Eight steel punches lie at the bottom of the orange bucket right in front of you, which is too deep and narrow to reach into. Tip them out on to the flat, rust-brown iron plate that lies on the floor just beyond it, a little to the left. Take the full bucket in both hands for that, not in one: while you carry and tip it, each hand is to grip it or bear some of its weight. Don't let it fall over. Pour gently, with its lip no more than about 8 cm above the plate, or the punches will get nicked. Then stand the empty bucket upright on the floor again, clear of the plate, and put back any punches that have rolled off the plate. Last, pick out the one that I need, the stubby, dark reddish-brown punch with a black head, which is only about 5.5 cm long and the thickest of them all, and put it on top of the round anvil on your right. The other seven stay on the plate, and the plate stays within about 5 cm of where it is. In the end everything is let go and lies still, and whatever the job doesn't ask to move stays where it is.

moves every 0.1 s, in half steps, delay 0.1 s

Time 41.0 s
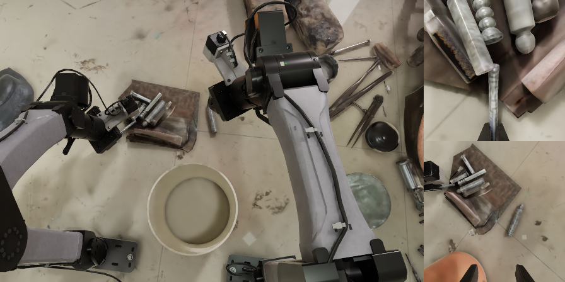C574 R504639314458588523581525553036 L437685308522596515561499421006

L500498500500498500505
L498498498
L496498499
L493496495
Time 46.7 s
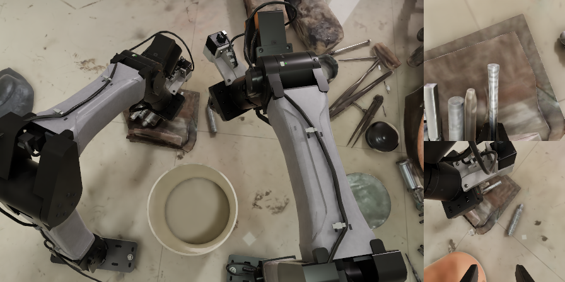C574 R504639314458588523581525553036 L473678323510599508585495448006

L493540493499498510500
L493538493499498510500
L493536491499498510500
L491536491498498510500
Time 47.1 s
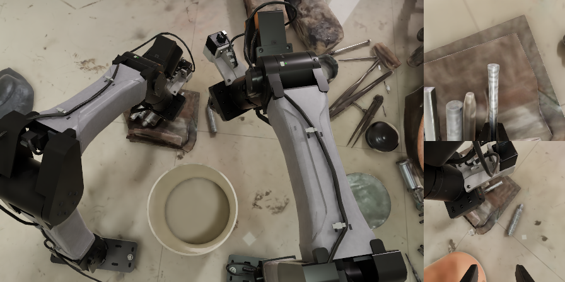C574 R504639314458588523581525553036 L473679323510599509585496448006

L490536489498498510500
L490534489498498510500
L493530491499498510500
L495516497501498506500
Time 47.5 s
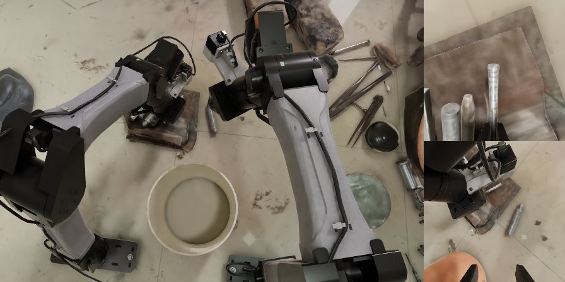C574 R504639314458588523581525553036 L473682322508599507585497448006

L498504502
L499500504
hold
hold
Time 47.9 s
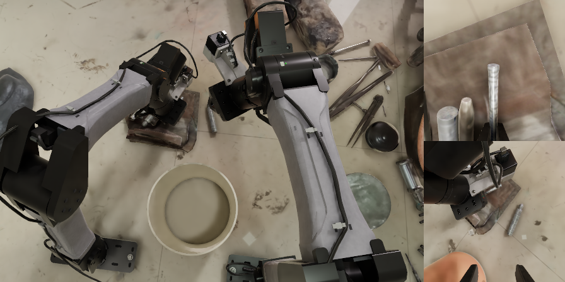C574 R504639314458588523581525553036 L473684322506599509586500448006

hold
hold
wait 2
L500498498498500500514
L500498498498500500509
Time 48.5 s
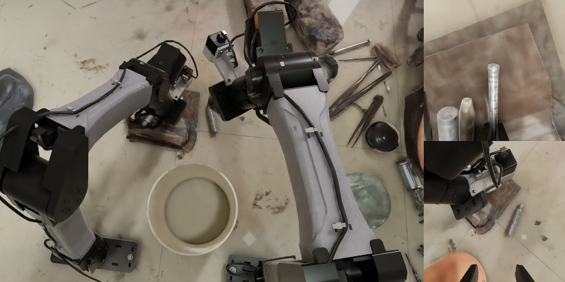C574 R504639314458588523581525553036 L472684322506599509586500449008

L500498498498500500505
hold
hold
hold
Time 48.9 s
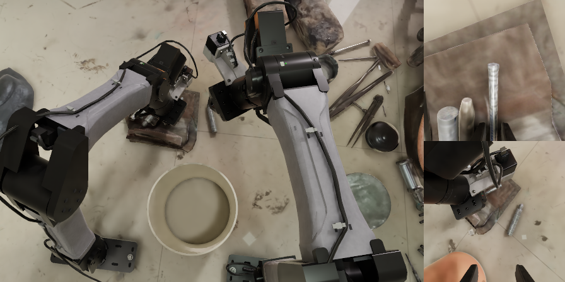C574 R504639314458588523581525553036 L472684322506599509586500449016

hold
L502490500
L500480500
L500454498
L497428496
L499408496
L497394492
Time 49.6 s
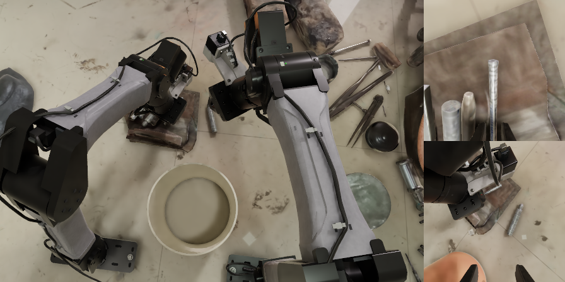C574 R504639314458588523581525553036 L472681322505600507586499449016

L497402490
L494418489
L494444487
L494460489
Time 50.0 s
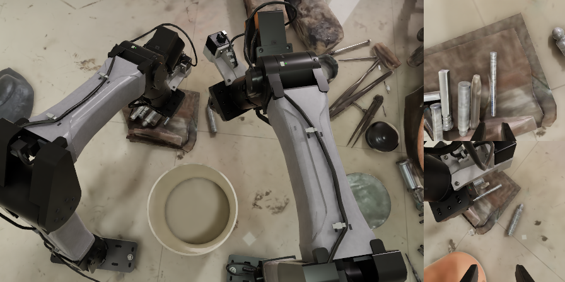C574 R504639314458588523581525553036 L472671322505600507586500449016

L497466492
L500466498506500497500
L502468502508500497500
L503476504506500497500
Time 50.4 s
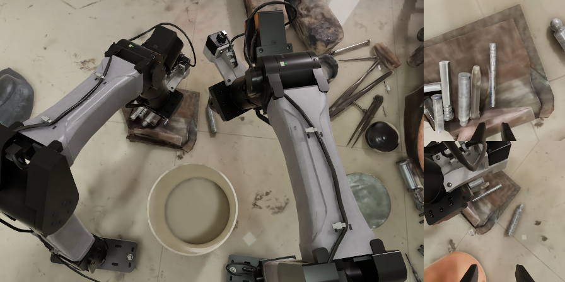C574 R504639314458588523581525553036 L472668320505600507586499449016

L503490504
hold
L500504500
L500506500
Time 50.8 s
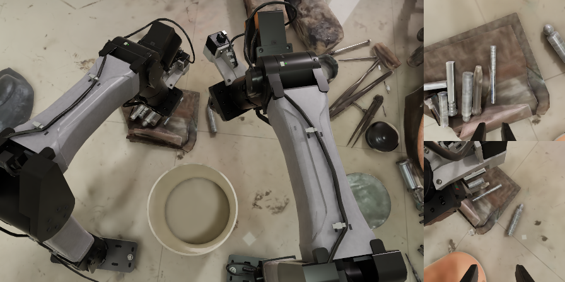C574 R504639314458588523581525553036 L472666321506599509586500449016

L500506500
L500506500
L500506500
L500506500
L500506500
L500504500
L500504500
L500504500
L500504500
L500504500
L500504500
L500504500
L500504500
L500504500
L500504500
L492498497500498500500
L483492492502496498500
R498508502497502496500 L463476483505492495500
R499516504495504495500 L442458474509488491500
R499516504495504495500 L449450483511488490500
R499530508491508491494 L449438485514488488500
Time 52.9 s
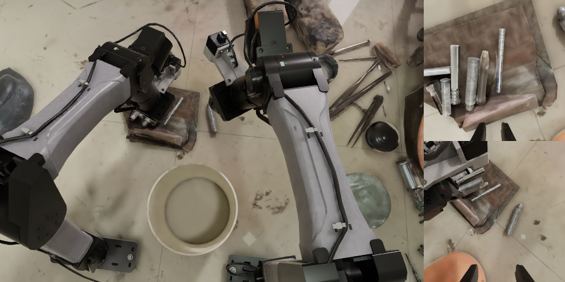C574 R505639314459588523581524553036 L466665318505600508588500453016

R496544511488510488494 L450442477512490486500
R494556511486512486500 L442448466508488487500
R490572516481514483500 L436440467510488484500
R493582519479518479500 L438438465510490484500
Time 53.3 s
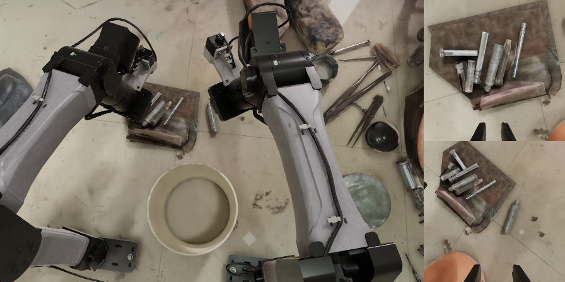C574 R505642314464591522584522549031 L457656316509598517592498461016

R493586519478520477500 L439446458508492487500
R495586521480520477500 L439448455506494487500
R495580523484520476500 L440448452506494487500
R496576525484520476500 L443450454506494487500
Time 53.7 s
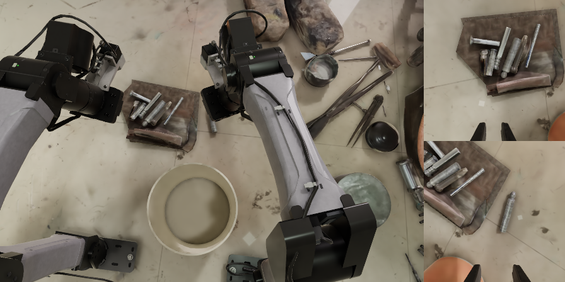C574 R504653315475596514589518541031 L446647313513596524595495470016

R496576525484520474500 L444450452506496487500
R494572529486520474500 L444450450506496485500
R496568527486520476500 L449450453506496485500
R495566523487520478500 L449444455510498484500
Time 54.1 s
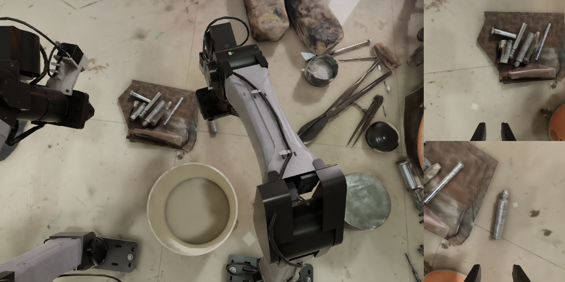C574 R503664317486599507594511533031 L434640308515595528597491480016

R498566516487518478500 L454438460512498486500
R498564514489516479500 L457432466516500487500
R497548508491512483500 L476442473515504490500
R497542508494508487500 L486450476513506490500
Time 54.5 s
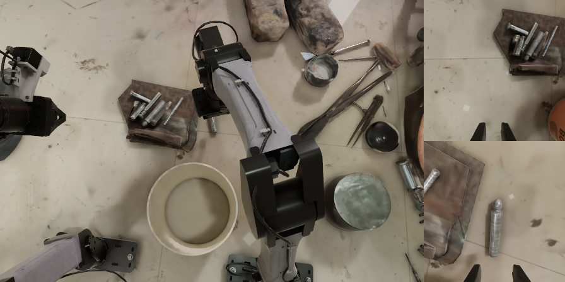C574 R502672320494600502597505526031 L423634303517593532598486488016

R497536508496506488500 L491456477511506490500
R497536508497506490500 L487456480511504492500
R495536509497504490500 L487456484513504492500
R495534507497504492500 L494460485511506494500
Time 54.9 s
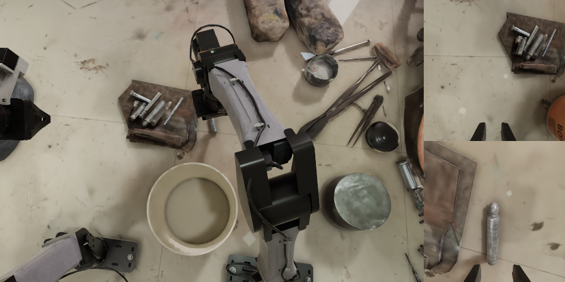C574 R503675320497600501597503523031 L419630301519592535598483490016

R495532507497504492500 L498466486511506494500
R495532507497502492500 L500468488511506494500
R497532505495502493500 L499470490511506494500
R496532503495502493500 L499466490512506496500
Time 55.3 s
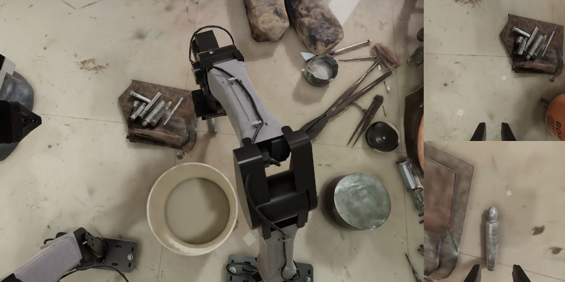C574 R503677320498600501597502522031 L416628299520591536598482492016

R496530503497502494500 L499468492512506496500
R496526503497502494500 L505472493510506497500
R496526503497502494500 L507478495508506497500
R498526498495502493500 L510480497508508497500
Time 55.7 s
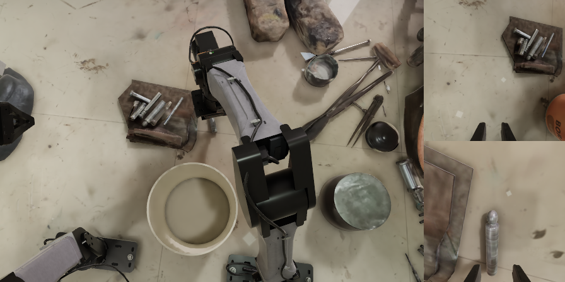C574 R503678321498600501598502522031 L415626298520590538598481492016

R498526498495502493500 L510480499508508497500
R498526498495500493500 L510480499508506497500
R498522498495500495500 L508482501508506497500
R498510502 L506486499508504497500
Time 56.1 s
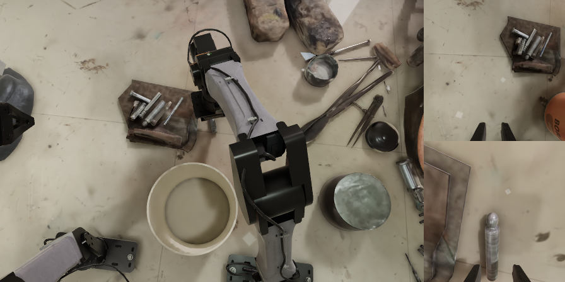C574 R502681320499600499598501522031 L415625298521590538598481491016

R499498504 L506490499506504499500
R499494504 L504492497
L504494497
L502494498
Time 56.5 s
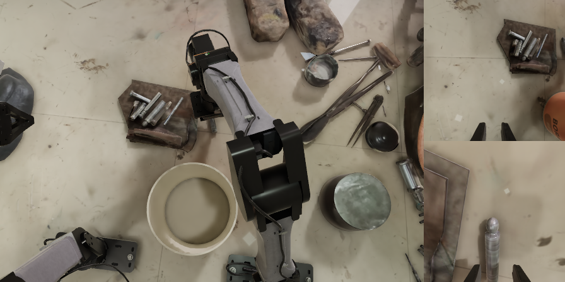C574 R502681321500600499598500521031 L416624298523589539597480489016

hold
hold
hold
hold
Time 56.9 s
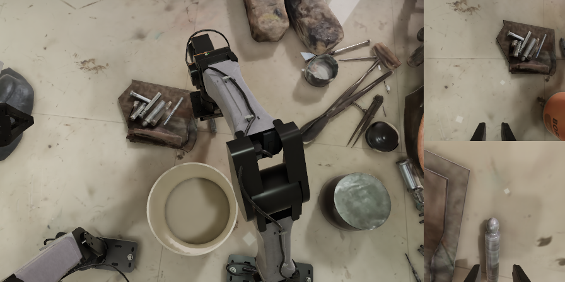C574 R502681321500600499598500522031 L416624298523589540597480488016

R500502498
R499504496
R499512496
R497518494
R497526494
R497532492
R499534492
R501532490
R501526492
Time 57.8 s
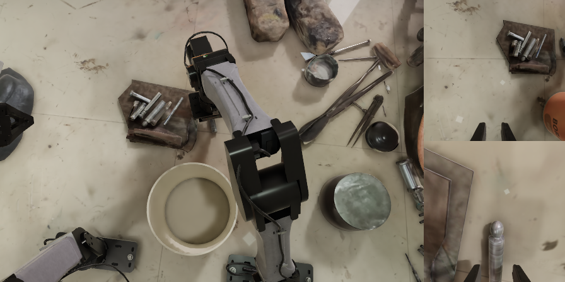C574 R501683321500600499598500522031 L416624298523589540597480488016

R501522494
R501520494498502500495
R503520492498502500495
R503518492498500500490
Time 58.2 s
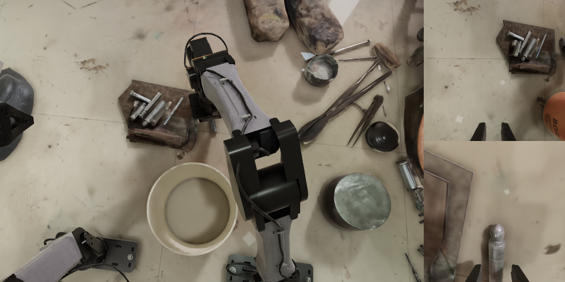C574 R501684321500600499598500522028 L416624298523589540597480488016

R501510496500500500490
R498504502500500500490
R498500502500500500491
R500500500500500500493
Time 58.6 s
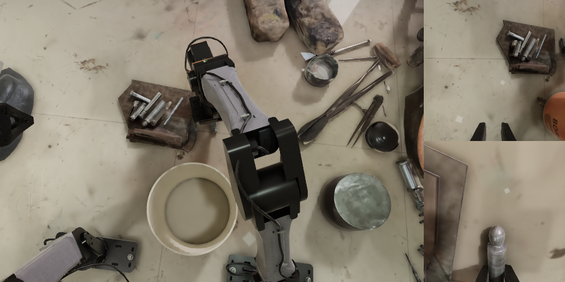C574 R501686320501600499598500521015 L416624298523589540597480488016

R500498500500500500493
R500498500500500500495
R498498500500500500495
R500492500500500500505
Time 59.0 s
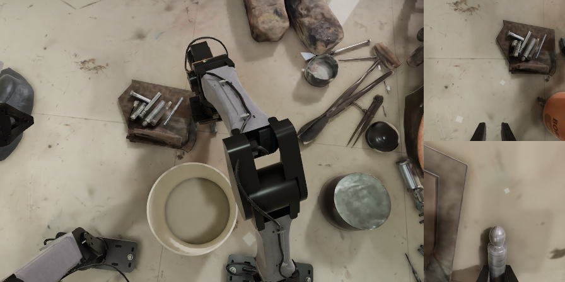C574 R501686320501600499598500521014 L416624298523589540597480488016

R500486500
R500468500
R500452500
R500434498
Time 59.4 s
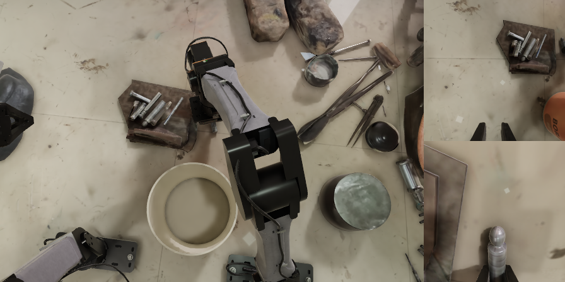C574 R501686320501600498598500521014 L416624298523589540597480488016

R501420496
R503422492
R502426490
R503432492
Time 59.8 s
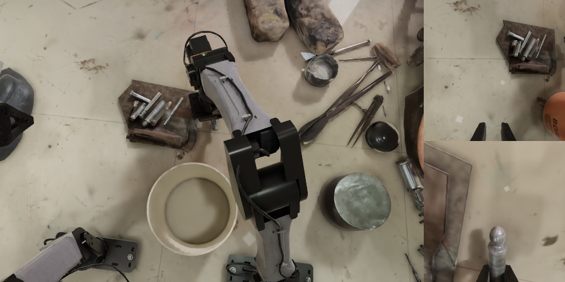C574 R502682320501600497598499521014 L416624298523589540597480488016

R499436496507500503500
R500440500508500503500
R498440502508500503500
R498440502508500503500
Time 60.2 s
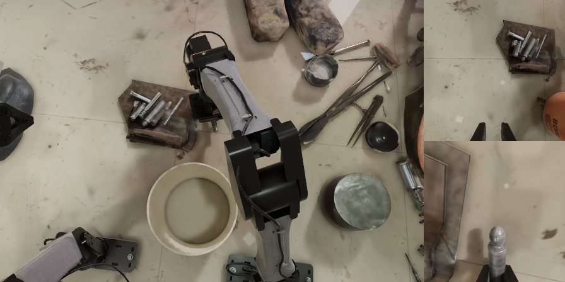C574 R502681319502600495598499521014 L416624298523589540597480488016

R498440502508500503500
R499446504508500503500
R499462504507500503500
R500484500
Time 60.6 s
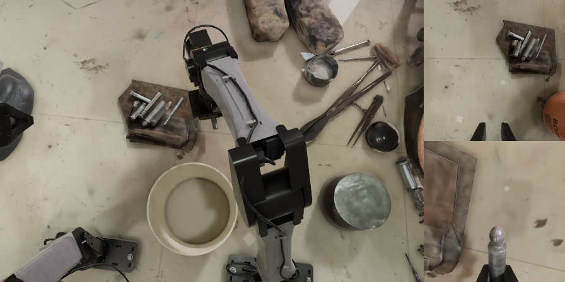C574 R502675319501600498598500521014 L416624298523589540597480488016

hold
R502508498
R500508500
R500508500
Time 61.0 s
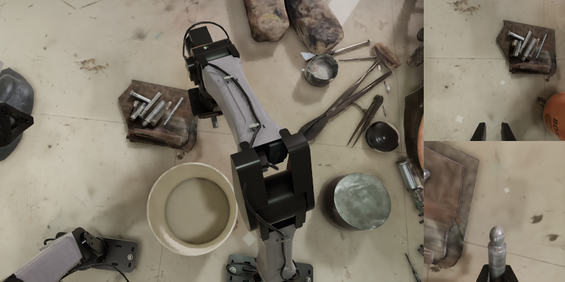C574 R502673319501600499598500521014 L416624298523589540597480488016

R500508500
R500508500
R500508500
R500506500
R500506500
R500506500
R500506500
R500506500
R500506500
R500506500
R500506500
R500506500
R496504501500504500500
R492502501500508500500
R480496503500518500500
R468490505500526500500
R455484509500536500500
R451480507500544498500
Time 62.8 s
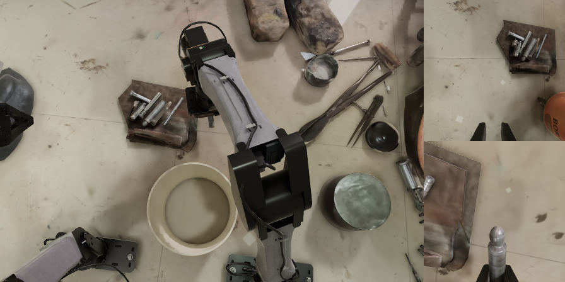C574 R499672320500600500599500513014 L416624298523589540597480488016

R450486503496550499500
R453492499494554499500
R455502497494556499500
R457506494493556497500
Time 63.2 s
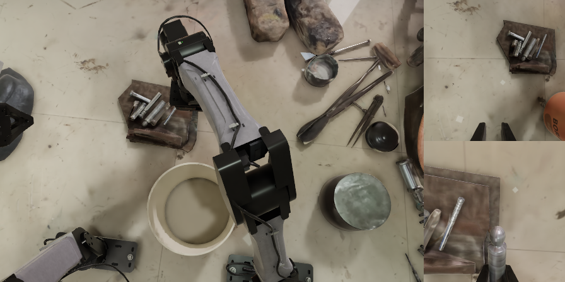C574 R490670322499600502600501492014 L416624298523589540597480488016

R457514494493554497500
R457520498494552499500
R469534496494544499500
R479540497496534499500
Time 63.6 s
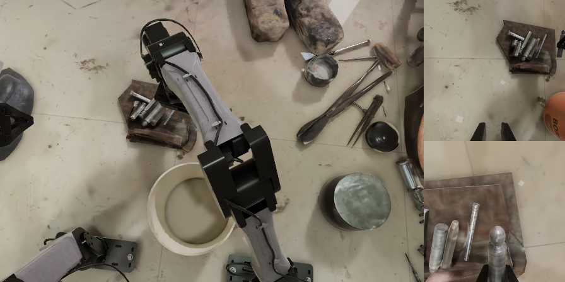C574 R483673322500600501595500468014 L416624298523589540597480488016

R486534498496524499500
R490534501498516500500
R492536501498508500500
R494538501
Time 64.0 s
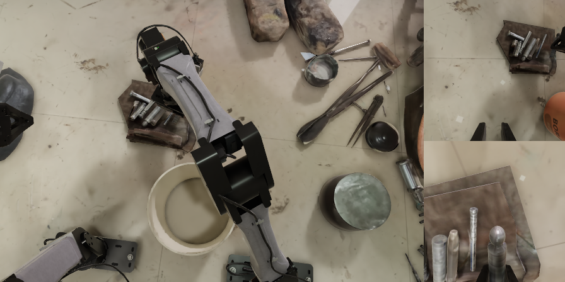C574 R481677322500600500591500458014 L416624298523589540597480488016

R496538499
R495534497
R495532497
R495532497
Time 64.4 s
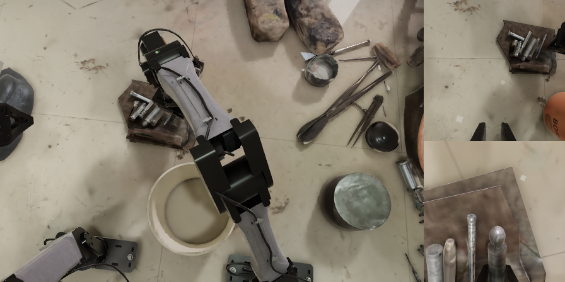C574 R481680322500600500590500457014 L416624298523589540597480488016

R495530497
R497528496
R497524496
R497522496
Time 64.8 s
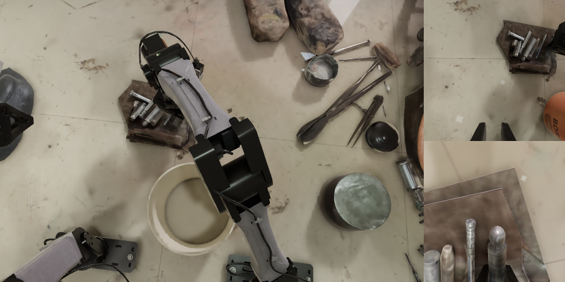C574 R481682323500600500590500457014 L416624298523589540597480488016

R497520494
R497518494
R499518494
R499518494
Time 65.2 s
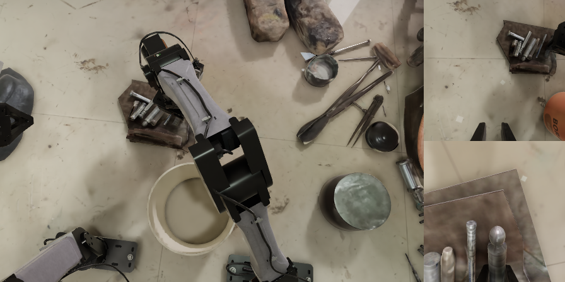C574 R481682323500600500590500457014 L416624298523589540597480488016

R499516494
R497510494
R498502498
hold
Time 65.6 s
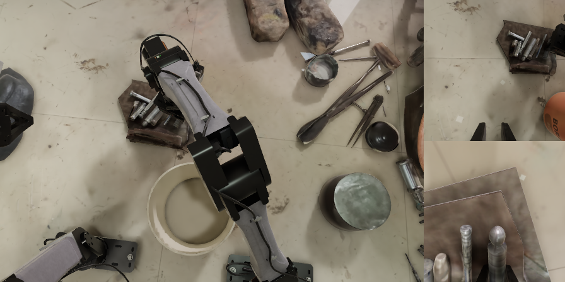C574 R481684322501600499590499456014 L416624298523589540597480488016

hold
R498502498500500500514
R498500498500500500509
hold
hold
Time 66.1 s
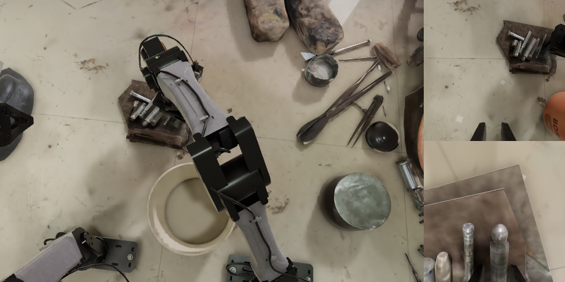C574 R480684322501600499590499456024 L416624298523589540597480488016

R504502501
R504502501
hold
R504494499
R504486499
R504466497
R505446495
R507426495
R506408497
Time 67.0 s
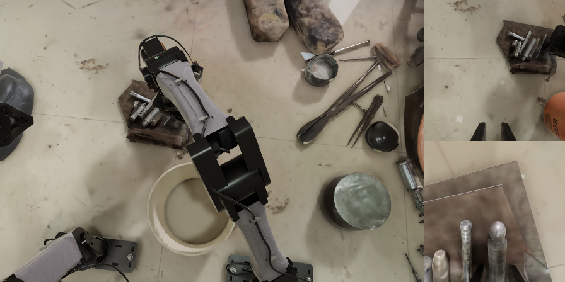C574 R480683321501600498590498457023 L416624298523589540597480488016

R506410497
R507418493
R507432493
R505438495
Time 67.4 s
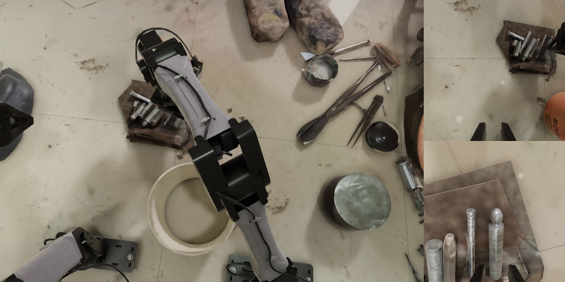C574 R481678321502600497590497457023 L416624298523589540597480488016

R502440500507502503500
R502442502507502503500
R501442504508502503500
R501442504508500503500
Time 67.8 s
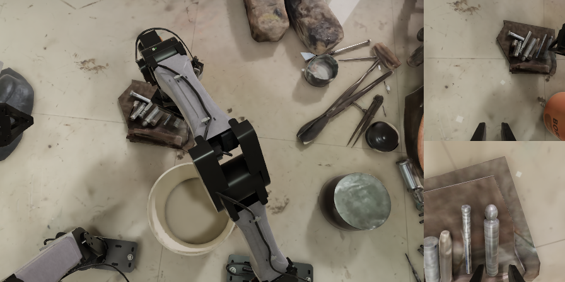C574 R481678321503600496590496456023 L416624298523589540597480488016

R501448504508500503500
R500460502507500503500
R500480502
hold
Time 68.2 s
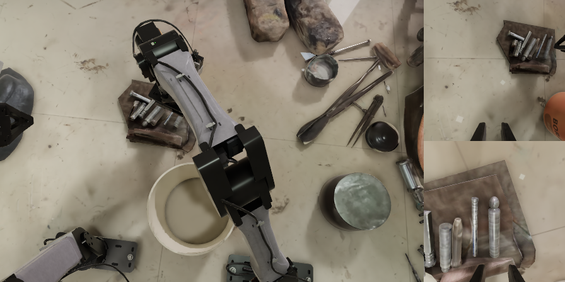C574 R481670321500600499590499456023 L416624298523589540597480488016

R502508500
R500508500
R500508500
R500508500
R500508500
R500508500
R500508500
R500508500
R500508500
R500508500
R500508500
R500508500
R500508500
R500508500
R500508500
R498508500500496500505
R496508501500492500505
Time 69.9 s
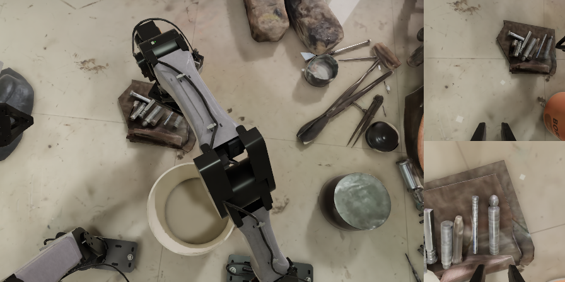C574 R481670321500600499590499456024 L416624298523589540597480488016

R488506502504480501520
R482504503507470503517
R474504504511456504526
R469496507515448506517
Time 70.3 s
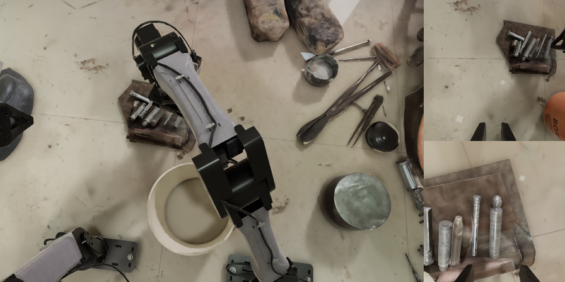C574 R480672321500600500592500462048 L416624298523589540597480488016

R465490509518442510515
R462478514522440511507
R460468516524438513500
R456458519526438514500
